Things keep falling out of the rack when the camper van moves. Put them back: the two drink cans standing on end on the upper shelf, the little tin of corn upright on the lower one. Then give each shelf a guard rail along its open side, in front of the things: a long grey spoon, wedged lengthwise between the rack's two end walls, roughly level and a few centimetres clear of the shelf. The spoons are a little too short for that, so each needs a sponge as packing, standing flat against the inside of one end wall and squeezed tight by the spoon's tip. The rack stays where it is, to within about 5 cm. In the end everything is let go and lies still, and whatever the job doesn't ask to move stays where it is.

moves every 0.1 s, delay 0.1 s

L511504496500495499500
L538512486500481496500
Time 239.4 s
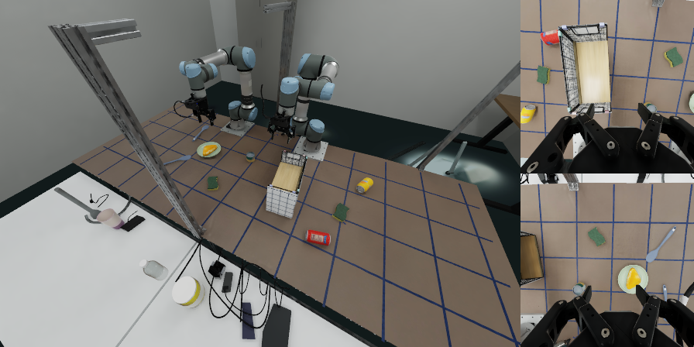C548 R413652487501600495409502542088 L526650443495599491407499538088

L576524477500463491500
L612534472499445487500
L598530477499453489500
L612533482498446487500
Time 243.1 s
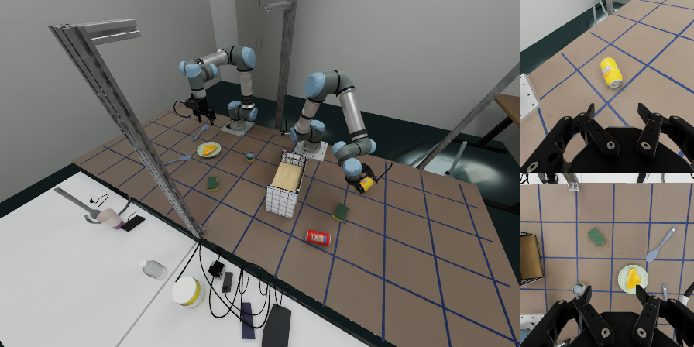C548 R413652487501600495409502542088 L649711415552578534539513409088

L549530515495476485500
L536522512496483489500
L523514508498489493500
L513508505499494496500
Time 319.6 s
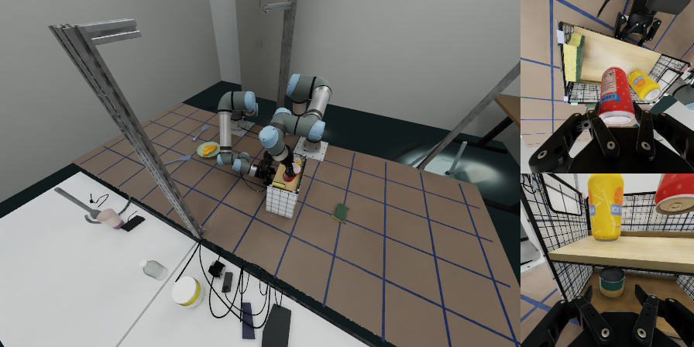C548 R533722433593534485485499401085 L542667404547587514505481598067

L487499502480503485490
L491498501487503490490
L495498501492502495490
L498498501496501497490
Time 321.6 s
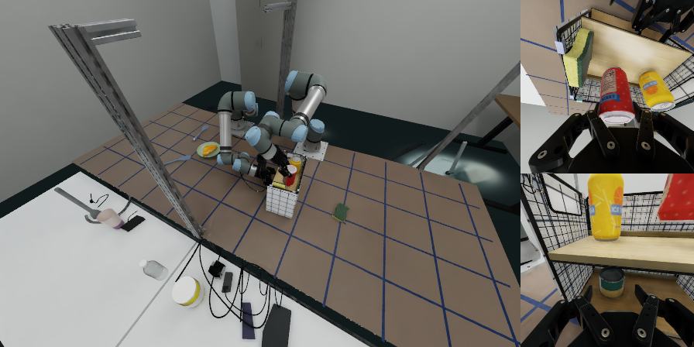C548 R533722433593534485485499401085 L540671404561579496507500600067

L504512497
L504511497
L504510497
L503510498
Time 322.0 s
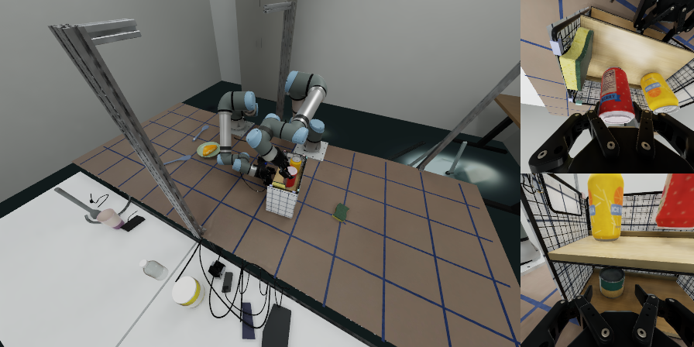C548 R533722433593534485485499401085 L541673404561579495507500600067

L503509498
L502508498
L502507498
L501507498
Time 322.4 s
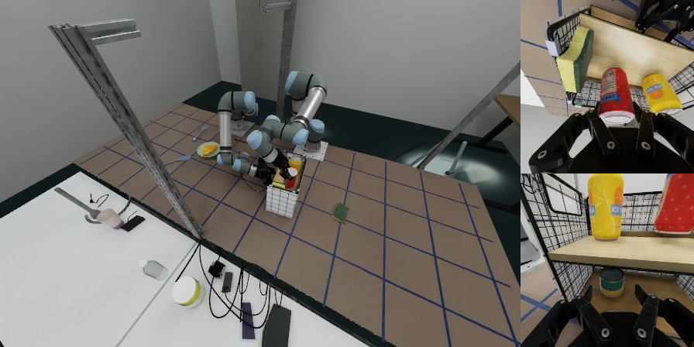C548 R533722433593534485485499401085 L542675403561579495507500600067

L501507499
L501507499
L501507499
L501506499
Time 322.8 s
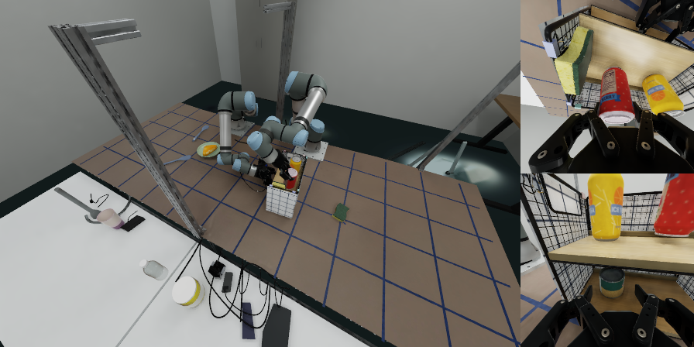C548 R533722433593534485485499401085 L542676403561579495507500600067

L501506499
L500506499
L500506499
L500506499
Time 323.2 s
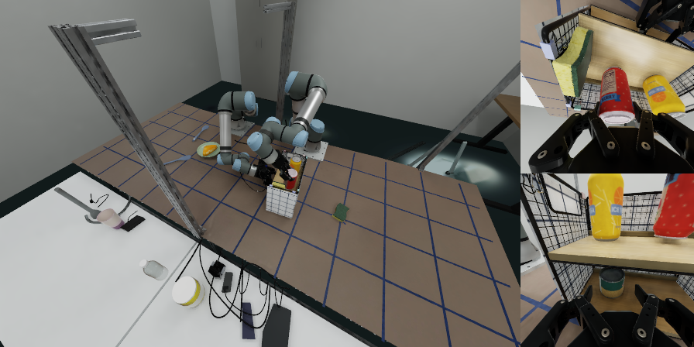C548 R533722433593534485485499401085 L542677403561579495507500600067

L500506499
L500506499
L500505500
L500504500
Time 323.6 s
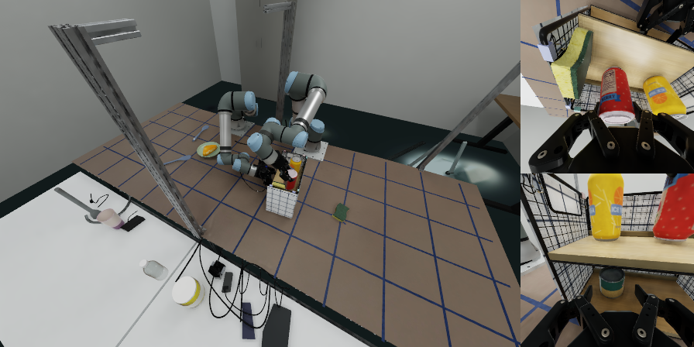C548 R533722433593534485485499401085 L542678403561579495507500600067

L500503500
L500503499
L500503499
L500502499
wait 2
